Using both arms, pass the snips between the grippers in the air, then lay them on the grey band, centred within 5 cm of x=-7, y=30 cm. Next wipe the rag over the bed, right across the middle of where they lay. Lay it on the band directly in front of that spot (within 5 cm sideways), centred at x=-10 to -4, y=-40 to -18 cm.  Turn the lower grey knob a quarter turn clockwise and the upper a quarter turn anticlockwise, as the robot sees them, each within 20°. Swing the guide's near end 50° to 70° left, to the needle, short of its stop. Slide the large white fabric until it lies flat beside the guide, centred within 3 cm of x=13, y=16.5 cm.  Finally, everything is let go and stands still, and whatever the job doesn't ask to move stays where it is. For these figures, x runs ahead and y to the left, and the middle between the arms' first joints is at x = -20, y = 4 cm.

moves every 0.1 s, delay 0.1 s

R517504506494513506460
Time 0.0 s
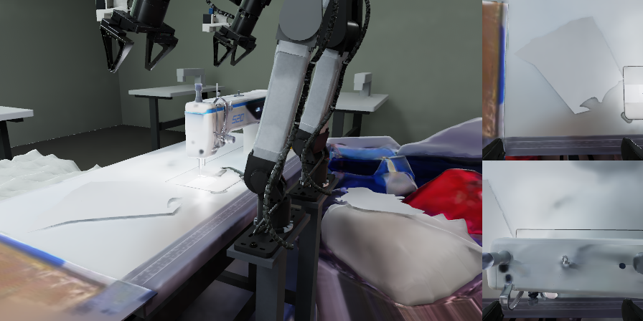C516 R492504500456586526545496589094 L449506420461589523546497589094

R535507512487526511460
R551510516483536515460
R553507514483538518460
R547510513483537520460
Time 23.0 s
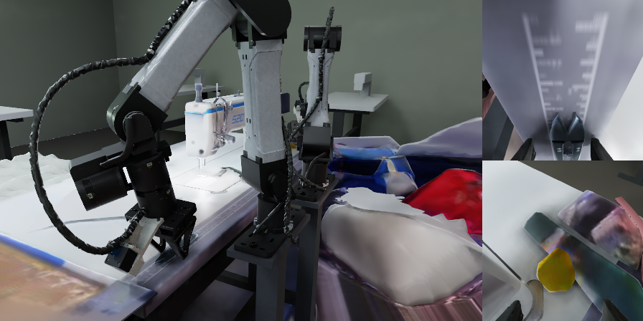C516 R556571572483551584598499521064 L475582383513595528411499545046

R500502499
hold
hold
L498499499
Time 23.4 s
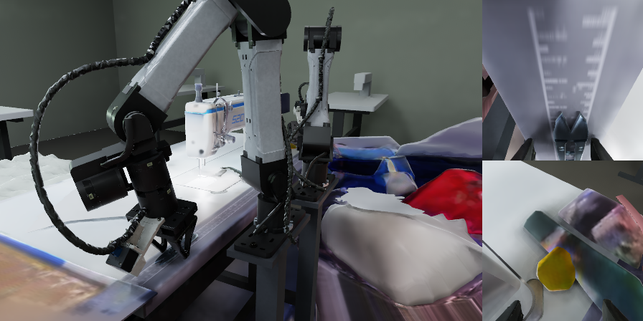C516 R556572572483552584598499521064 L475582383514595528411500545046

L498499499
L498499499
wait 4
R498503503504502500488 L501478498501501499500
R495506506508503500488 L503457496502503498500
R492513506509504501493 L498450507500520506500
R491517505507504501500 L498454521498535513500
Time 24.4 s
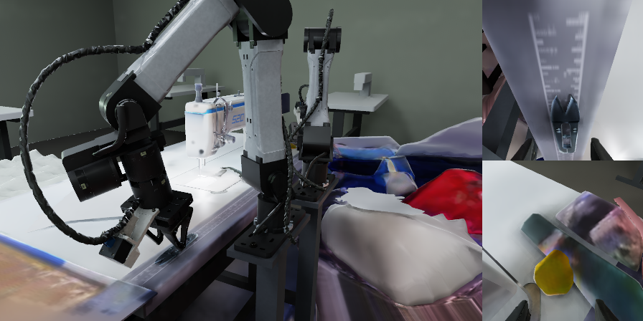C516 R556574573484549586598499519052 L473576381514595528412499547046

R490512508506503500500 L502465536496546515500
R493506511505502500500 L502474543496551516500
R495502513503502499500 L502480541496550516500
R496501515 L503483540495550516500
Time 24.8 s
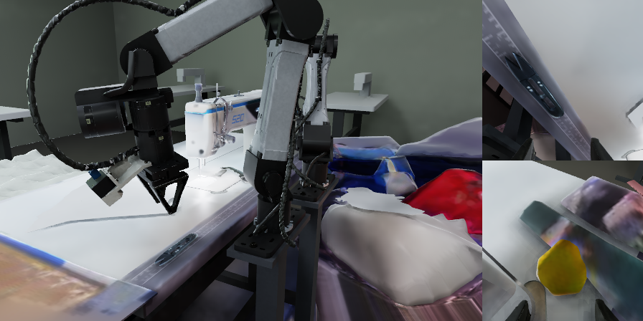C516 R554580574484548587598500518052 L470563392506598518444488582046

R496499516 L501483539495550516500
R495501513 L499482539494550517500
R496501511 L498482538494549518500
R496500511 L495481538494549519500
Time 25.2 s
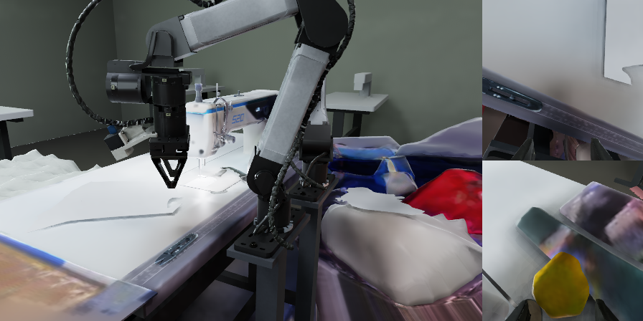C516 R553581578485546587598499517052 L471556407497599513497487599046

R496499508 L492479539495549520500
R496500505 L488476540495549522500
R497501502 L484473542496552524500
R497502501 L482471544496555526500
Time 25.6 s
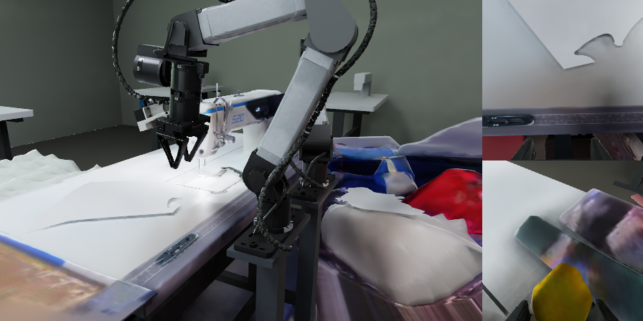C516 R553580580485545588599499517052 L472551420489599511550496586046

R497502501 L483471545498551525500
R497502501 L486472547500546523500
R498502501 L487478533501530517500
L487485520503516512500
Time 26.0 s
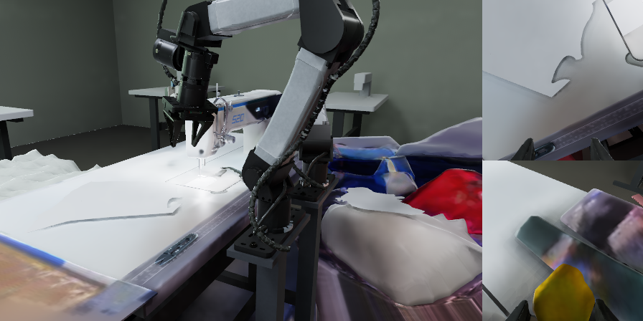C516 R552580580486545588599499517052 L471545433479596517586510550046

L488491510503507508500
L489493507503503506500
L489493507503501506500
L489493507504500505500
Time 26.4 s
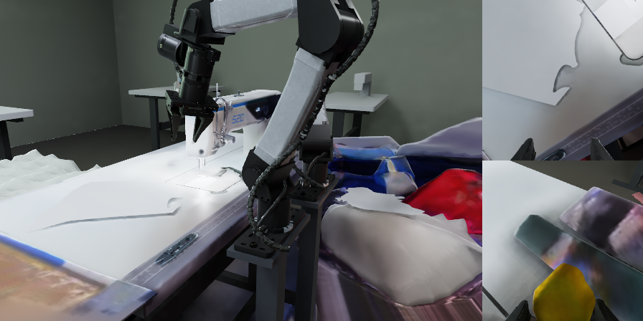C516 R552581580486546588599498516052 L471543435477596518590514541046

L491494507504500505500
L493495505503500503500
L496497503
L498498501
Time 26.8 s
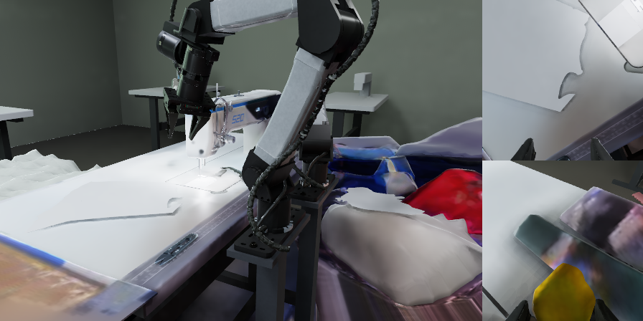C516 R552581580486546588599498516052 L469542437473594521590516541046

hold
hold
hold
hold
R500499500500499500470
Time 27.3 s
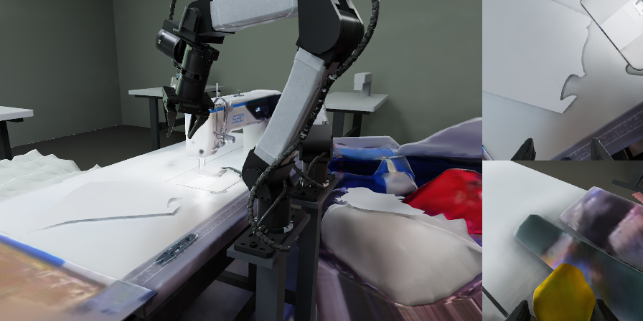C516 R552581580486546588599498516052 L468541437473594521590517541046

R499499500500499500470
R499500500500499500483
R499499500500499500483
R500499500500499500483
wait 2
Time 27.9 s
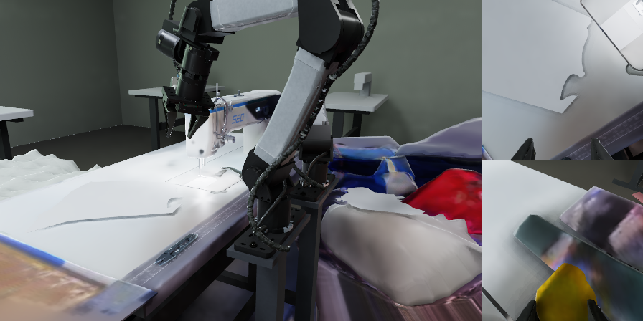C516 R552581580486546588599499516040 L468541437473594521590517541046

hold
hold
hold
hold
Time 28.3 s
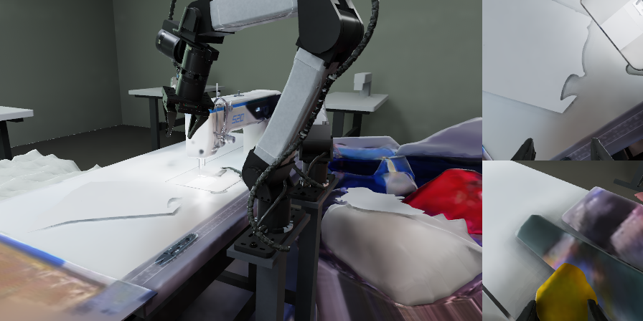C516 R552581580485546588599499517040 L468541437473594521590517541046

R502495488
R504490476501499500490
R499486456499490500490
R496483445499482499490
R488482441500471499490
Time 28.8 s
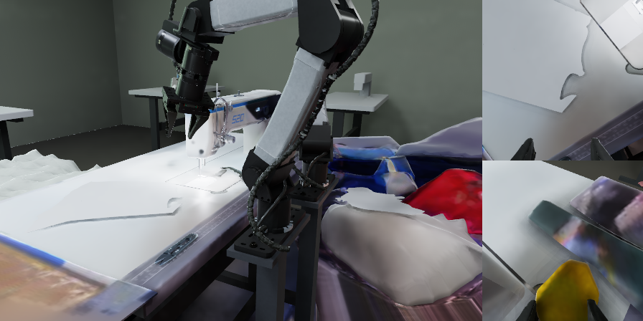C516 R552580572481548585598500522040 L468541437473594521590517541046

R478484439500462500490
R469492434499457501490
R463498428499454501490
R460503424499455502490
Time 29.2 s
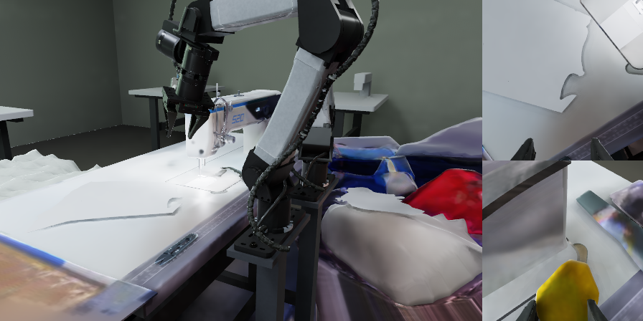C516 R549574556456548576586499551040 L468541437473594521590517541046

R459504424500456503490
R459509446501469502490
R460512468502482501490
R467515486503492501490
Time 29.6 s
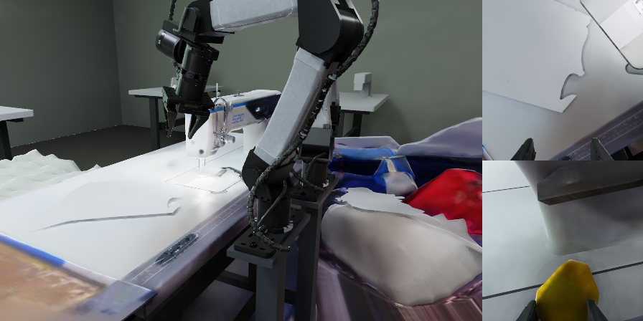C516 R539576540432549555562499578040 L468541437473594521590517541046

R474517495502497501490
R477513495
R472506490500504501490
R470504476498501501490
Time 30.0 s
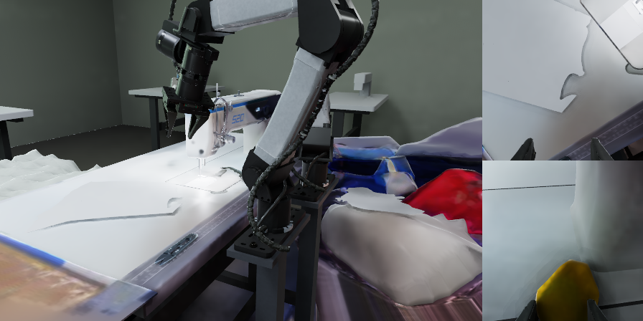C516 R529580537428546551556496583040 L468541437473594521590517541046

R473505467496500500490
R480505462496498499490
R482505458496497499490
R483506457496496499490
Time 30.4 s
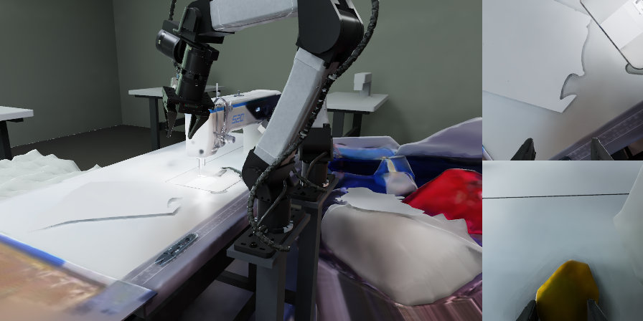C516 R519580528425545548552496585040 L468541437473594521590517541046

R483506456496495498490
R495506479495499498490
R507507502495504498490
R516507520495508499490
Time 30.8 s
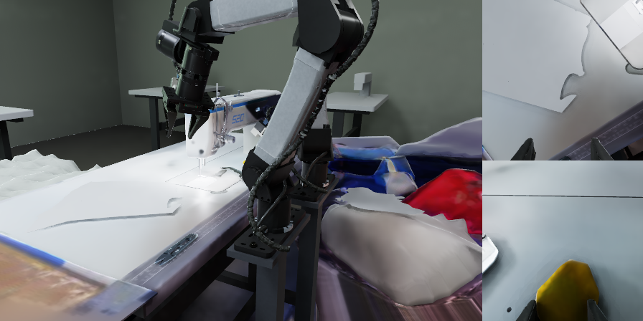C516 R514580519422546542546497589040 L468541437473594521590517541046

R520507528495509499490
R521507529496509499490
R521507528496509499490
R523508518495505499490
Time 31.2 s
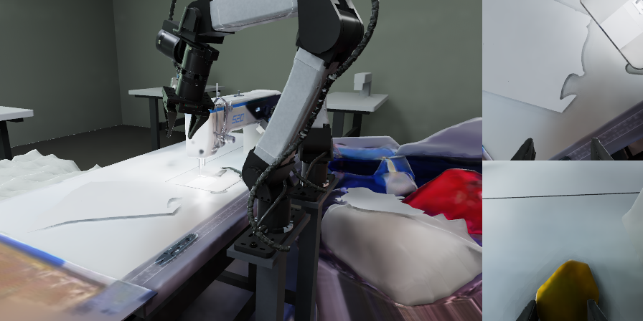C516 R519580529425546548553498585040 L468541437473594521590517541046

R525510509493501499490
R531508509495501499490
R533506511496501500490
R521507503496501501490
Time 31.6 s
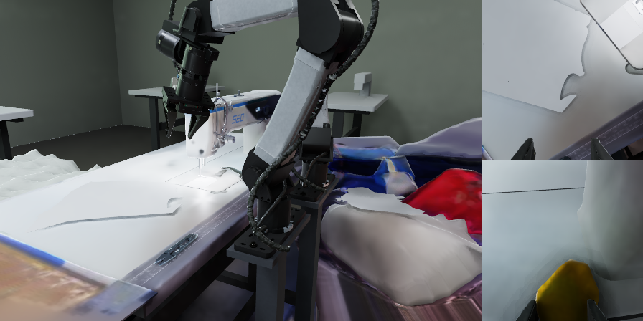C516 R529580538429547552557496582040 L468541437473594521590517541046

R508507495495499501490
R498507488495498502490
R497507488495499501490
R497507489495499501490
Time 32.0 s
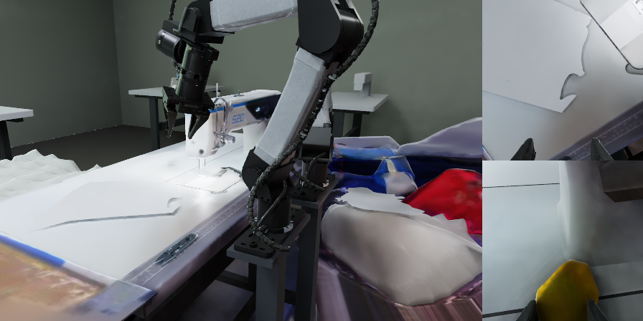C516 R534580540429547553558495581040 L468541437473594521590517541046

R497507489495499502490
R497506490495500501490
R498506491495500501490
R499506493496500501490
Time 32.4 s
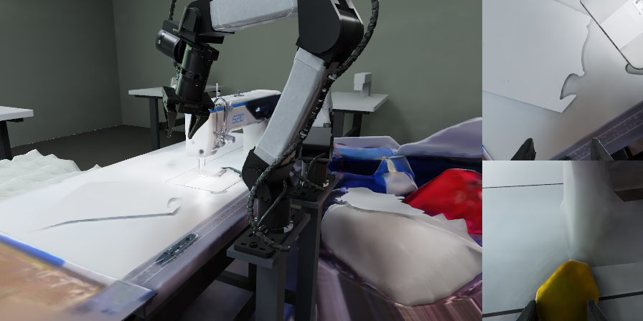C516 R533580540428546552557496582040 L468541437473594521590517541046

R500505494496501500490
R500505495497501500490
R500505496
R501505497
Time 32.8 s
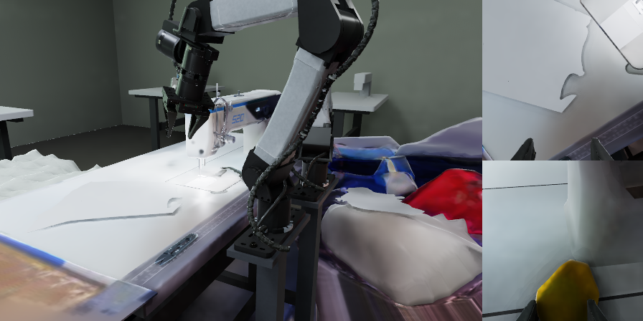C516 R533581539428546551557498582040 L468541437473594521590517541046

R501504498
R501504498
R501504498
R508493486496501499490
R515482475494500500490
R522482461496503500490
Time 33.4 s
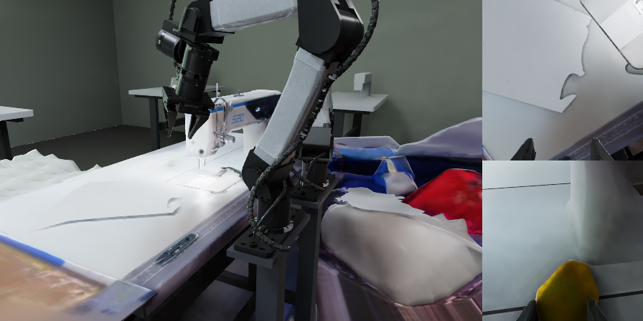C516 R533580536428547550557500582040 L468541437473594521590517541046

R523482457502504499490
R520489459507503499490
R518491466509501499490
R516496485512499499490
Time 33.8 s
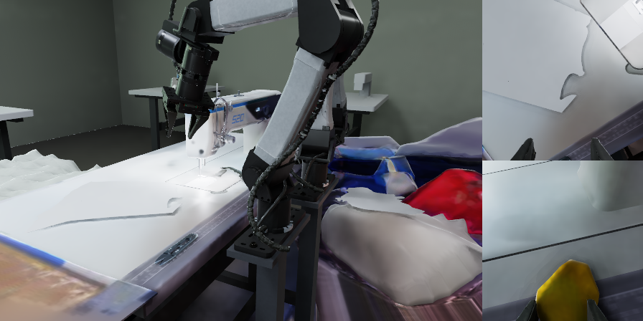C516 R541580520433552552564506576040 L468541437473594521590517541046

R514502497512498498490
R508501504510497498490
R507500507507498498490
R507499508505499496523
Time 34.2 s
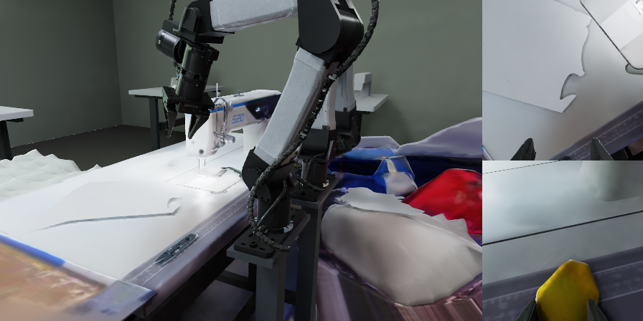C516 R544581516431547555564504577040 L468541437473594521590517541046

R507499508503500496523
R508499508503501496518
R509499508503501495500
R509499508503501495500
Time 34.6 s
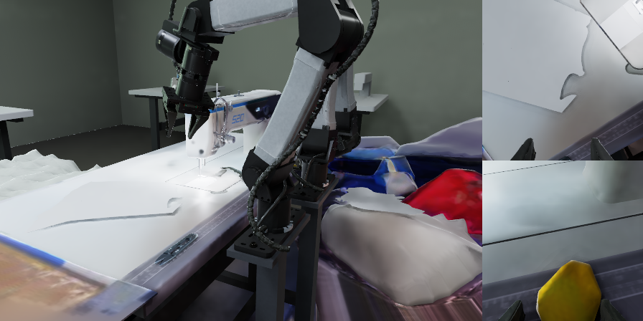C516 R543580516430546555563503577061 L468541437473594521590517541046

R509499508503501495500
R509500508503501495500
R508499508503501496500
R508499508503501496500
R507498507502501497500
R507498507502501497500
R506498507502501497500
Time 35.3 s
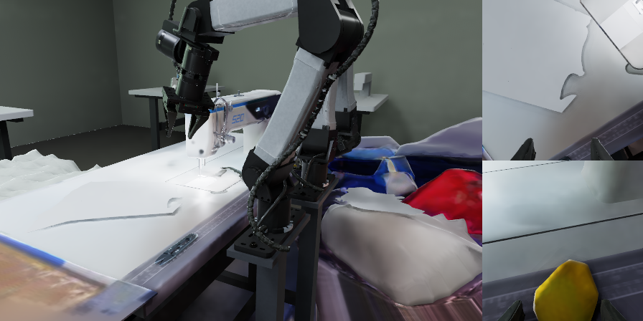C516 R544581517431547555563502577061 L468541437473594521590517541046

R505498505502501498500
R503499503
R502498502
R500498502
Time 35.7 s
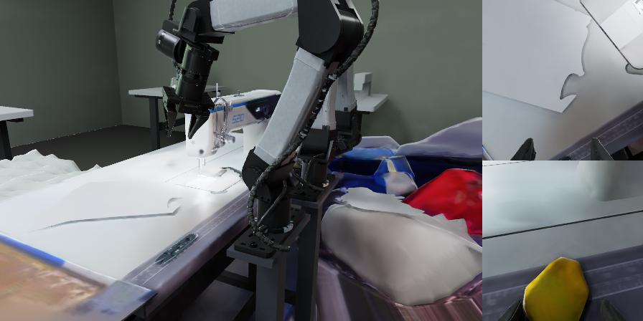C516 R545581518433548556564499577061 L468541437473594521590517541046

R500498501
R495482495496500502500
R491466489492500504500
R480458476480501500500
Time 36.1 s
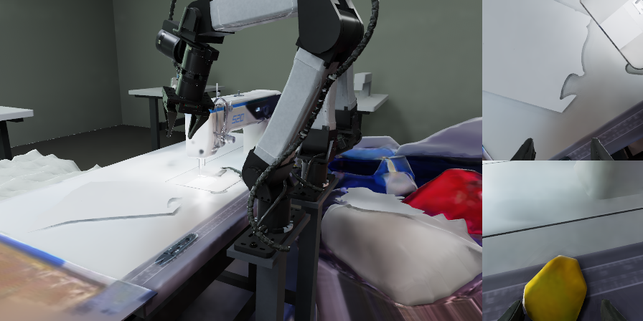C516 R546579518435550556565499576061 L468541437473594521590517541046

R467461462469501497500
R454472446457502494500
R451481437449506491500
R452484437451506491500
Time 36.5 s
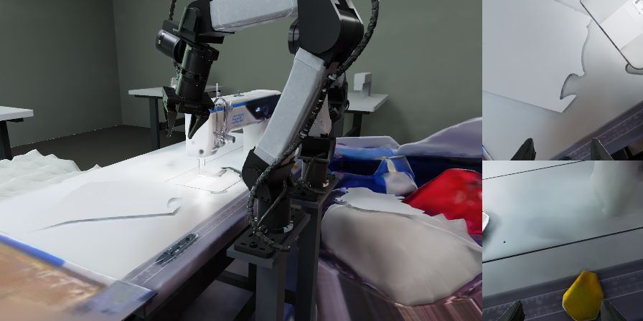C516 R538564511441567545563505577061 L468541437473594521590517541046

R454483441456506491500
R454479448475499502500
R450474454491492513500
R453472460509487524500
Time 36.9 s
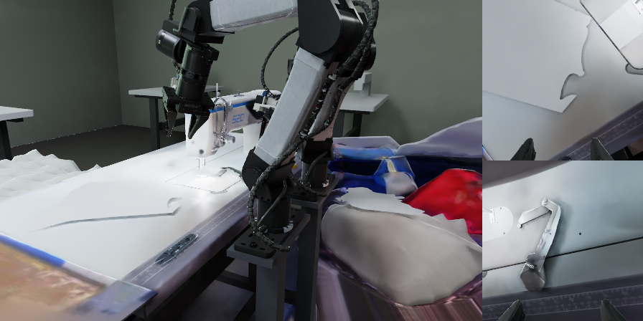C516 R521557496444581518560524576061 L468541437473594521590517541046

R452472463519481532500
R458477471521481534478
R461475480523480533478
R469483484519482527488
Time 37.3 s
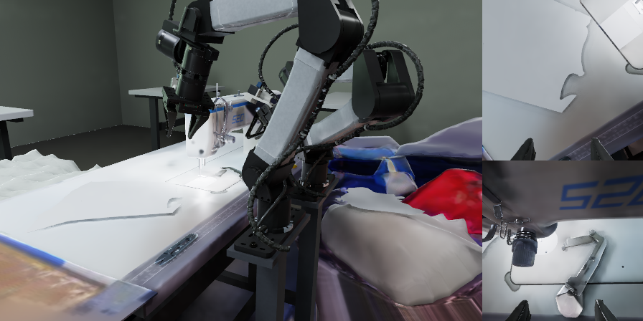C516 R510552486424561524543519588046 L468541437473594521590517541046

R475490483517483522500
R482492487511487516500
R487491491507490511500
R490489494504492508500
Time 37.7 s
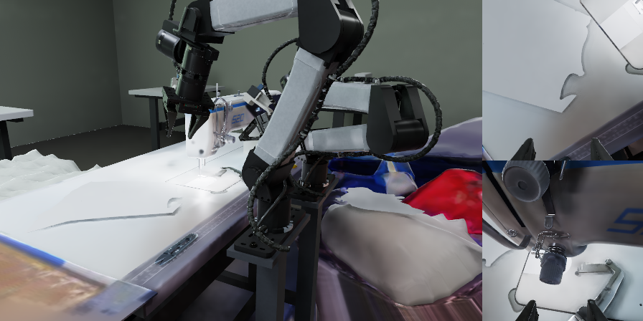C516 R504552483413544523532512594040 L468541437473594521590517541046

R492490494503493506500
R493493493503493505500
R493494493502493505500
R495495493502494504500
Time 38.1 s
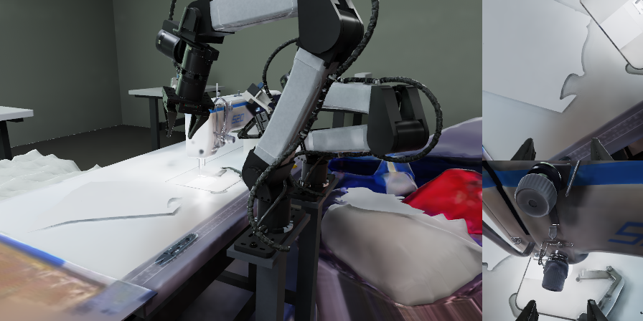C516 R503550483412541522529512595040 L468541437473594521590517541046

R497496495502496503500
R498497497502497501500
hold
hold
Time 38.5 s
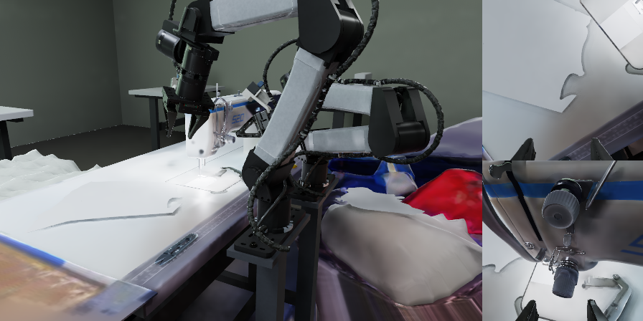C516 R502549481409538519525511596040 L468541437473594521590517541046

R501502501
R501502501
R501502501
R501502501
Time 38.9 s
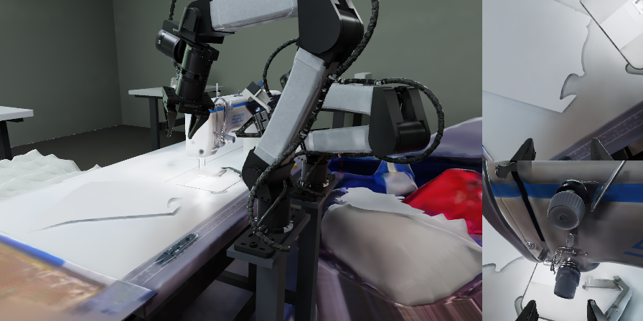C516 R502549481409538518524510597040 L468541437473594521590517541046

hold
hold
hold
R497503501
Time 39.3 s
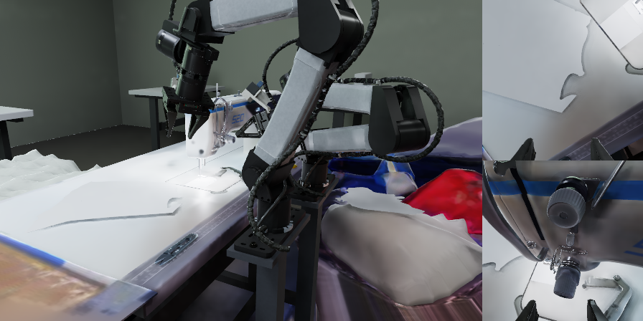C516 R502549481409538518523510597040 L468541437473594521590517541046

R494505501
R495505502
R495505505501503499500
R494504507502504499500
R494504506502504499500
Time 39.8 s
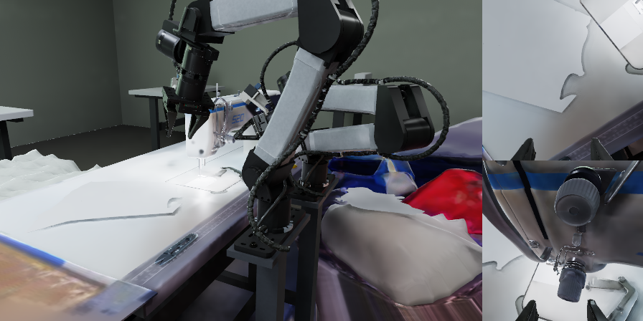C516 R500551480409538516521510597040 L468541437473594521590517541046

R494505508502504500500
R494504510502505500500
R494503509502505500500
R495501507501504500500
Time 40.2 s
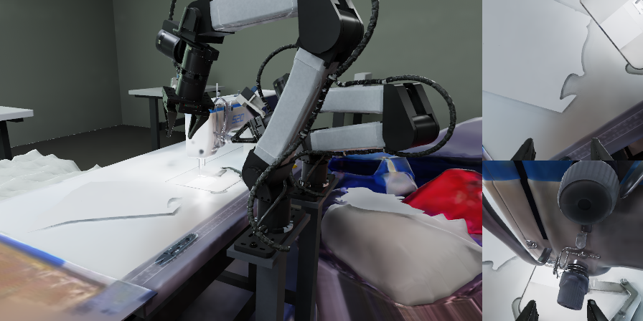C516 R498553480410539516521509597040 L468541437473594521590517541046

R497499508501504501500
R499499507501504501500
R500499506501504501500
R500499505501504501500
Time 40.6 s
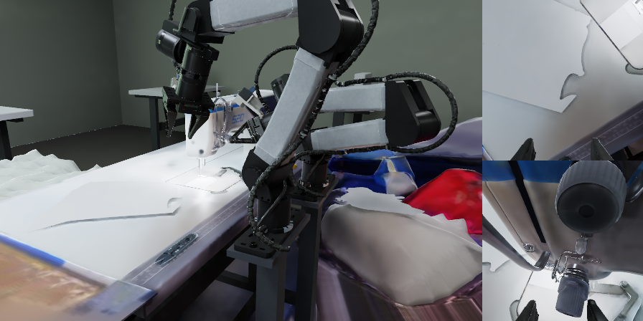C516 R498553481410540517522508597040 L468541437473594521590517541046

R500498505501503501500
R500498504
R499498502
R500499502
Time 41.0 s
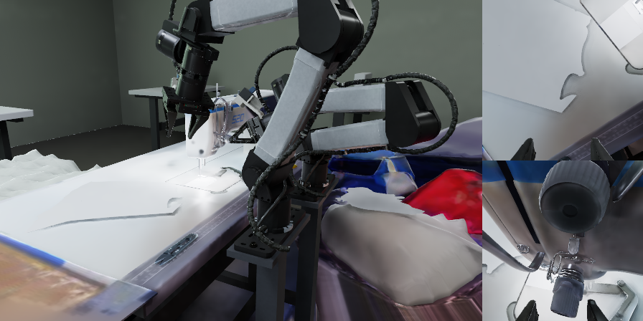C516 R498553482410539519524508597040 L468541437473594521590517541046

R500499501
hold
hold
R500500500500500500476
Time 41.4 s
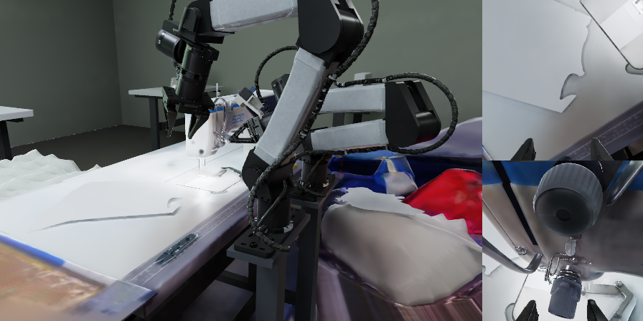C516 R498553482410539520525508597040 L468541437473594521590517541046

R500499500500500500476
R500500500500500500487
R500499499500500500495
R500499499500500500495
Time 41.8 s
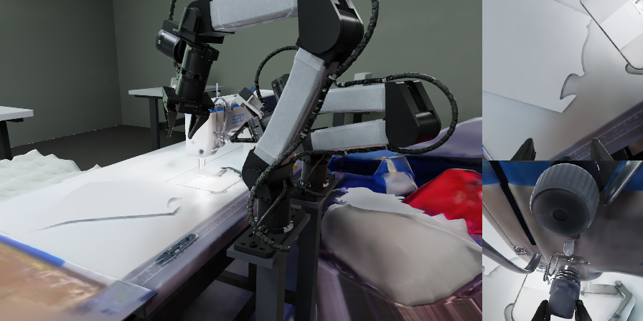C516 R498553482410539520525507597022 L468541437473594521590517541046

R500499499500500500495
R500499499488503503505
R500499499477507505500
R499500498466510508500
R499499498461511509500
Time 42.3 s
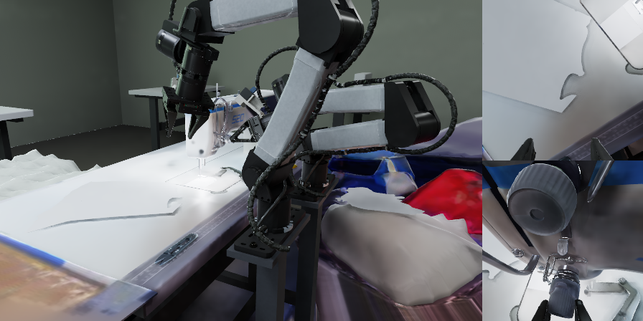C516 R498553482410539520528518594022 L468541437473594521590517541046

R499499498458512509500
R499499498457512509500
R499499498457512509500
R498499499456511509500
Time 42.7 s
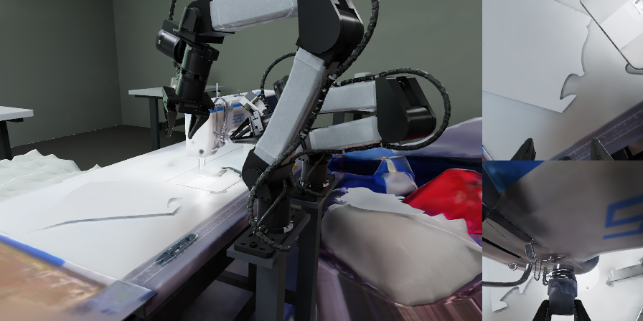C516 R498553482409538517536554576021 L468541437473594521590517541046

R498500499456511509500
R498500499456511508500
R498500499456511508500
R499500499456510507500
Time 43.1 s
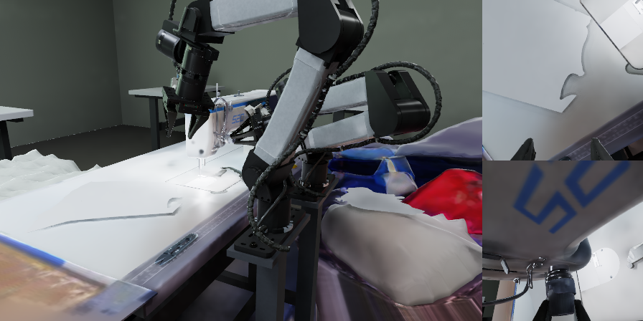C516 R498553482407535513537582544020 L468541437473594521590517541046

R499500499455510507500
R499500498454510507500
R499500498454510506500
R499500498453509506500
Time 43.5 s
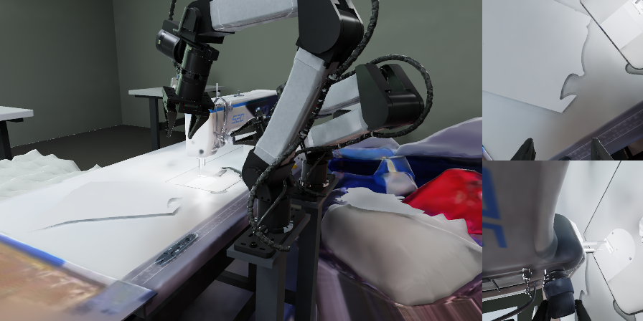C516 R498553482406532509533594505022 L468541437473594521590517541046

R499500498464506504500
R499500498476503503500
R499501499486502501500
R499501499491501500500
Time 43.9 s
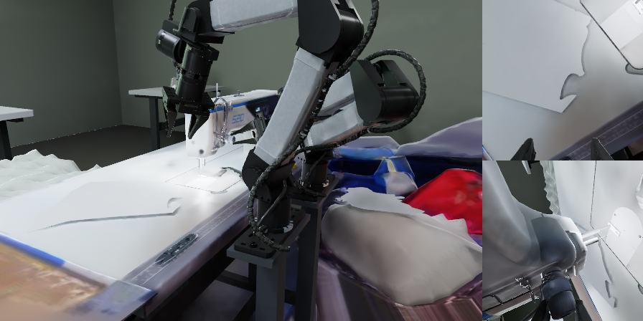C516 R498553482405530506528593475022 L468541437473594521590517541046

R499501499494500500500
R499501499495500500500
R499501499495500500500
R499501499496500500516
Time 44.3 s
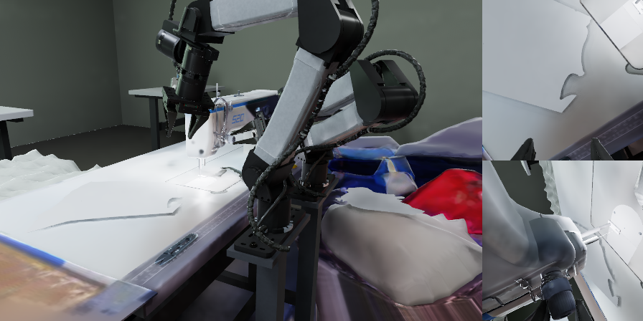C516 R498553482405530506527592472022 L468541437473594521590517541046

R499501499496500500516
R503501497497498500511
R508501495498497500500
R511498494499497500500
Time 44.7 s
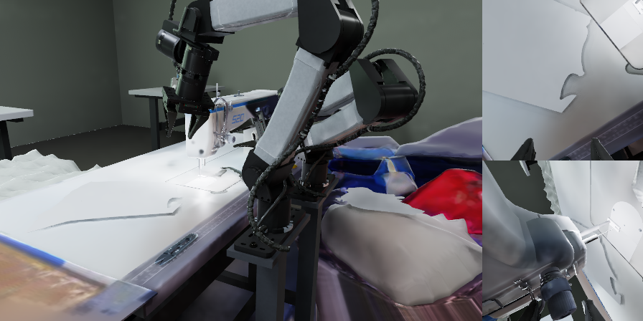C516 R498553482405530505527591468037 L468541437473594521590517541046

R512494495501497501500
R510486496506499502520
R509482498509501502520
R506475500514504504511
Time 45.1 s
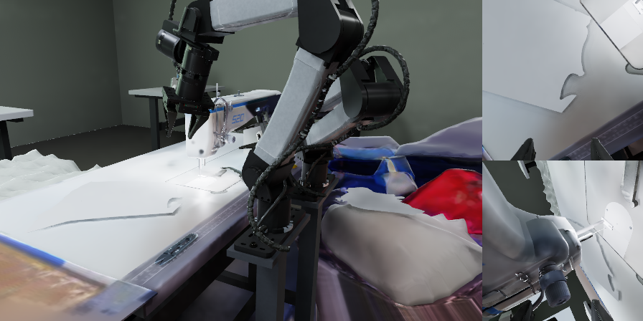C516 R501552482405530507527591468052 L468541437473594521590517541046

R504469503518506505500
R503463507521511505500
R504461513521515505500
R500464508516511503500
